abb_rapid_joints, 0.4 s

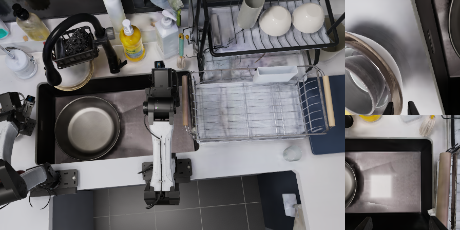R joints -5 63 79 -78 -2 -4, 234 -245 459, 46 -1 -89, -1 -100 0, 61. L joints 13 74 42 -46 -18 36, 219 333 264, 13 35 -93, -34 -86 -37, 17. Camera -105 -261 1447, 26 -1 -97, -9 -100 -2
T_ROB_R: MoveAbsJ [-4.5,63.3,78.8,-78.3,-1.8,-4.4], vmax, fine, tool0;
T_ROB_R: g_MoveTo 60.5;
T_ROB_L: MoveAbsJ [12.6,73.6,42.1,-46.5,-18.2,35.6], vmax, fine, tool0;
T_ROB_L: g_MoveTo 16.8;

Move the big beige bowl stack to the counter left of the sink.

T_ROB_R: g_MoveTo 59.9;
T_ROB_L: MoveAbsJ [8.0,60.1,50.0,-62.9,-22.3,30.5], vmax, fine, tool0;
T_ROB_L: g_MoveTo 53.7;
